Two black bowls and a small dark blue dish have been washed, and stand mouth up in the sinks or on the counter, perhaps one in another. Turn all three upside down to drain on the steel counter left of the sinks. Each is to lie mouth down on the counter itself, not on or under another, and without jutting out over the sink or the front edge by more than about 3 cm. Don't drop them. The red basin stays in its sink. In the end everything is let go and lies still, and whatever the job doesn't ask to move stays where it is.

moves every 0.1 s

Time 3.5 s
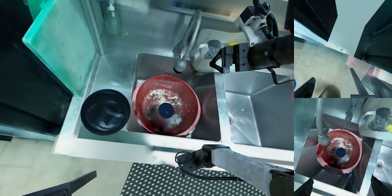C566 R568577315489587547597500523092 L365576266484586548596502528092

R501512497498501500460
R503523494497502500460
R506542490496504500466
R508551485496505500484
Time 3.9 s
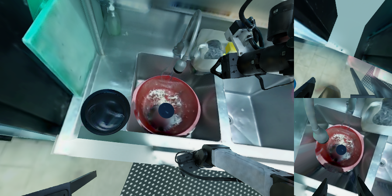C566 R568585314489589543597501523045 L365576266484586548596502528092

R510561480495507501492
R511567479495508501500
R510571480495509500500
R509572480495509500500
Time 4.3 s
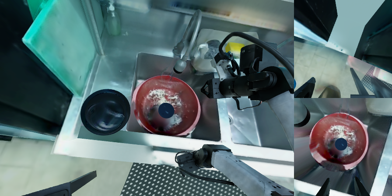C566 R571613307490592537599504516037 L365576266484586548596502528092

R506572482494508498500
R505572483493507497500
R500573485493504495500
R495575486492502494500
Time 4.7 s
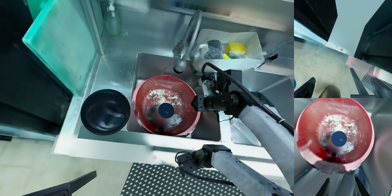C566 R571638303494595532599502511037 L365576266484586548596502528092

R488576486490498492500
R485575487489496490500
R479572491489492487500
R476570494489490485500
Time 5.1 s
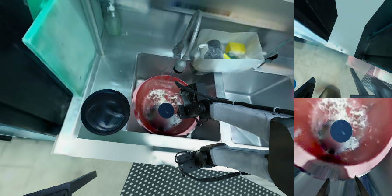C566 R563665300500598520597495522037 L365576266484586548596502528092

R473567501491488483500
R471564509493488481500
R467559524498488481500
R464558532502488482500
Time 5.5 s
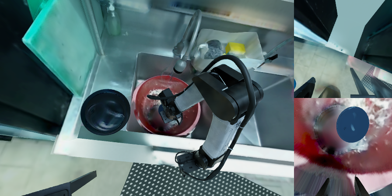C566 R552689300516598508589482541037 L365576266484586548596502528092

R472555532504490485500
R479552530504492486500
R492539524504495490500
R500529518504498494500
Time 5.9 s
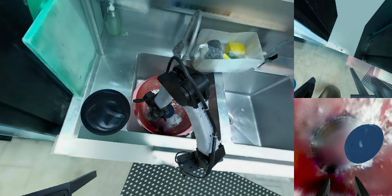C566 R545706306527596510582472549037 L365576266484586548596502528092

R504514511504499497500
R502506509503499498500
R501501508503499498500
R501500508503499498500
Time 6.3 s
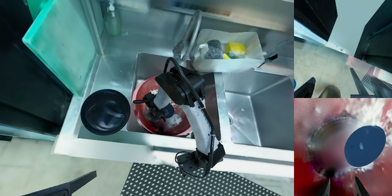C566 R546709307528595511582470549037 L365576266484586548596502528092

R501500508502499498500
R500500508
R500501506
R502501503
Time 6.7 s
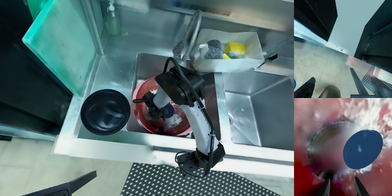C566 R545709309529595513581469549037 L365576266484586548596502528092

R502501500
hold
hold
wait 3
R503512504
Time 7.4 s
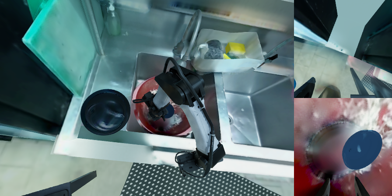C566 R546709309529595514581468549037 L365576266484586548596502528092

R506525508
R509534508
R510535506
R508530505
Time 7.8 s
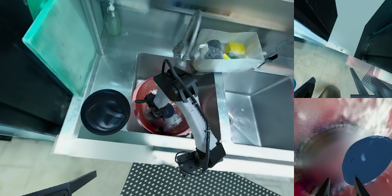C566 R549721311529595513582468548037 L365576266484586548596502528092

R507525506
R504514504
R501506502
R498501502
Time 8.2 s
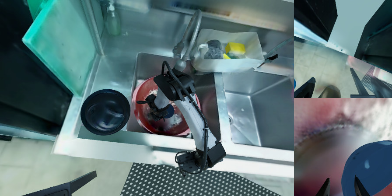C566 R551726312530595512581468549037 L365576266484586548596502528092

R498500503
R498500501
hold
hold
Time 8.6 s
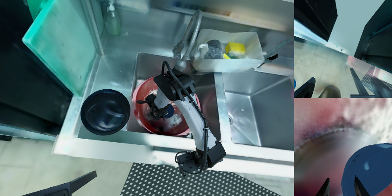C566 R550726313529595513581468549037 L365576266484586548596502528092

hold
hold
R500500499500500500463
R500500499500500500463
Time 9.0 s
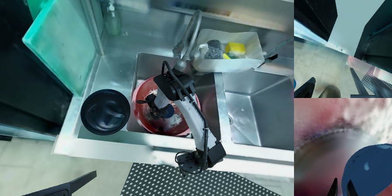C566 R550726313529595514581468549010 L365576266484586548596502528092

R500500499500500500488
R500500498500500500494
R500500498500500500494
R501500498500500500494
hold
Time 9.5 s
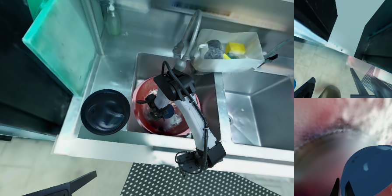C566 R550726313529595514581468549007 L365576266484586548596502528092

hold
hold
hold
R500488499
R500475500
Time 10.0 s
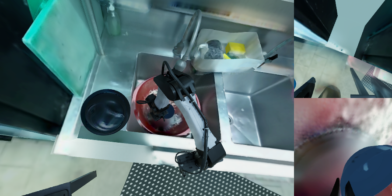C566 R551725311530595513581468549007 L365576266484586548596502528092

R490453502502501504494
R477434513507502509494
R460420524514503516494
R452416525517504520494
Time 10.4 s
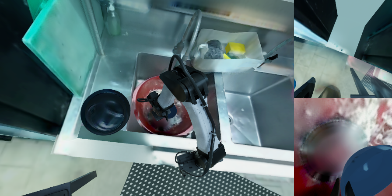C566 R547706310523596516583472548007 L365576266484586548596502528092

R451417520517504522494
R452419517517505523494
R453419516516505524494
R452418517516506526494
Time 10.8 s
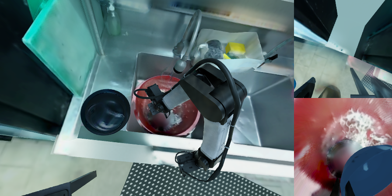C566 R536685314506595530589481542007 L365576266484586548596502528092

R452417519516505528494
R454417518516505529494
R456416516515505530494
R456416515514504531494
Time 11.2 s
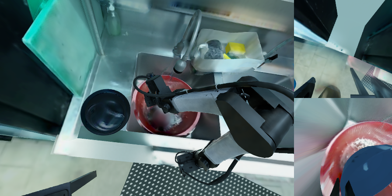C566 R521657321480585549593502536007 L365576266484586548596502528092

R454415515513504535494
R452413517512503538494
R446413519509503545494
R441412521506502550494
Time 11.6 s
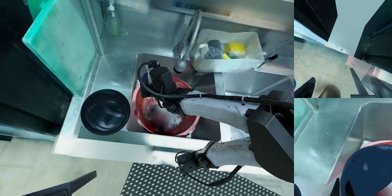C566 R508636327454566560589532533007 L365576266484586548596502528092

R436420522500500555494
R434427522495498557494
R436448519487495556494
R439465515481492554494
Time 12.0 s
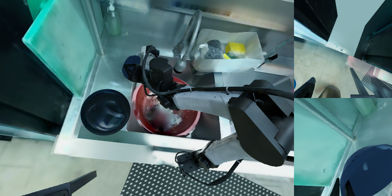C566 R491618336430533563563571533007 L365576266484586548596502528092

R442476512477489552494
R443480510476487552494
R447492506476485547494
R451504504477483542494
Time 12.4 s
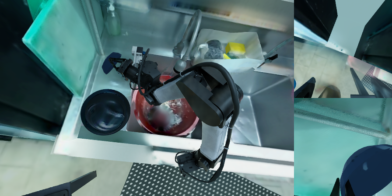C566 R474617342415497553509598519007 L365576266484586548596502528092

R464512502482487528494
R476513501488491516494
R483504501496494509494
R485503501500496506494
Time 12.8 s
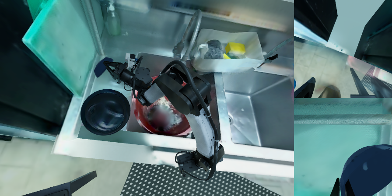C566 R469625344413489549491599507007 L365576266484586548596502528092

R488502499501496504494
R490501497500497502494
R491500497499497501494
R492500497499497501494
R492500497499497501494
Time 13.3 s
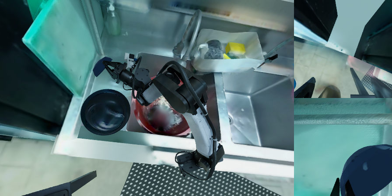C566 R468625344413487548489599507007 L365576266484586548596502528092

R492500497499497501494
R493500496
R495500497
R497500498
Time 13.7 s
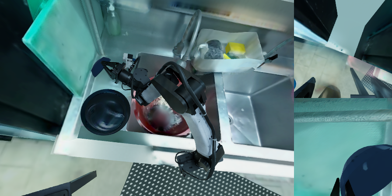C566 R466625344413486547488599506007 L365576266484586548596502528092

R498500498
hold
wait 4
R505501497499500497516
R510502495497500494516
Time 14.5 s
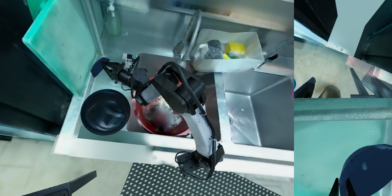C566 R466627343412489546489599504016 L365576266484586548596502528092

R517509492495500489512
R522506491496501487500
R523502493498501488500
R523504494499501489500
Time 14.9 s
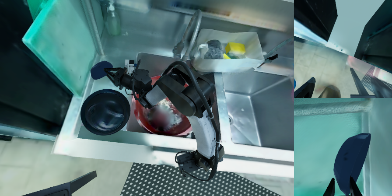C566 R469634338410506544504600493022 L365576266484586548596502528092

R519498500502502493500
R514490503504503497500
R511489505504503498500
R511489505504503499500
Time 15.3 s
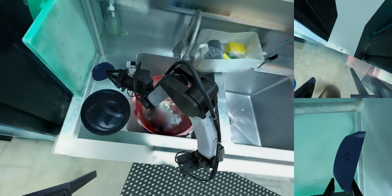C566 R471635337410510543508599493023 L365576266484586548596502528092

R511488506504503499500
R511489506503503499500
R509488507503503500500
R506489506503503501500
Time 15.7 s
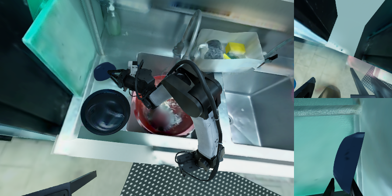C566 R473635337411512544509599493023 L365576266484586548596502528092

R503489504503502501500
R500490502503501501500
R500492502
R500496502
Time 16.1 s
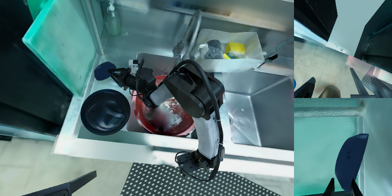C566 R473633338411510545509599495023 L365576266484586548596502528092

R500498502
R500498502
hold
hold
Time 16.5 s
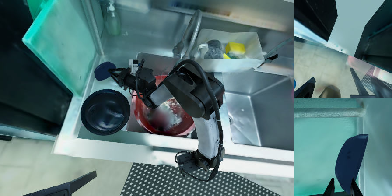C566 R473633338411510545509599495023 L365576266484586548596502528092

hold
hold
R503510498494500491540
R506521496488500482540
R507517495487500478540
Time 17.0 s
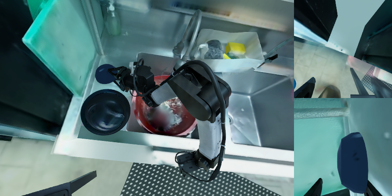C566 R475639337414529543524596483068 L365576266484586548596502528092

R506506496491500479530
R500495502495499482519
R495495504496499483505
R489494507499498487500
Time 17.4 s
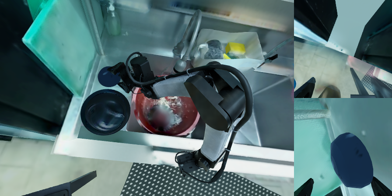C566 R477641337424553538545585472091 L365576266484586548596502528092

R485490510501498491500
R484491507503497495500
R485495503503497499500
R502507491500497497500
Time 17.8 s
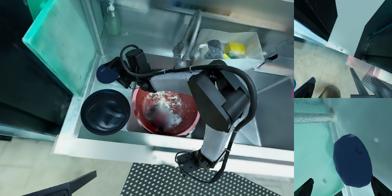C566 R475637340426556539549583474091 L365576266484586548596502528092

R517515481497498496500
R526515476495498494500
R529509476494498494500
R522494485497499497500
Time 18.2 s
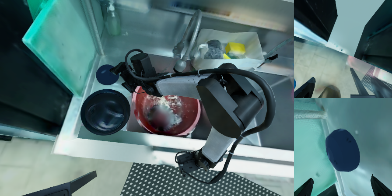C566 R482638335429560537553580472091 L365576266484586548596502528092

R515483490
R507489491
R503500492
R502510493497498499500
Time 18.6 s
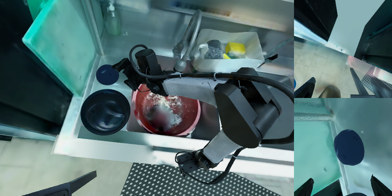C566 R484631334429558539552581474091 L365576266484586548596502528092

R502514492496498498500
R502515492496498498500
R502514493496498498500
R501512493496498499500
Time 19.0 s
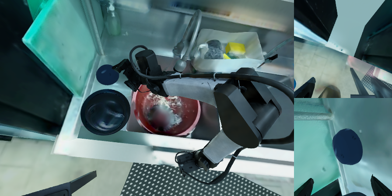C566 R484632333429559538553581474091 L365576266484586548596502528092

R501511495497499499500
R501510496
R501508498
R500506499
